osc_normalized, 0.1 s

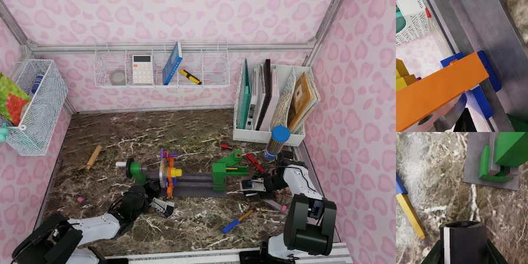R 240 -279 69, 7 54 -84, 99 4 11, 46. L 294 90 76, 77 -46 -45, -22 48 -85, 0. Camera -88 -45 979, 57 -3 -82, -5 -100 0

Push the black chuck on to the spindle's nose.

[-0.032, -0.002, 0.055, 0.003, 0.046, -0.076, 0.95, -0.002, -0.021, -0.002, 0.001, -0.005, 0.004, 1.00]
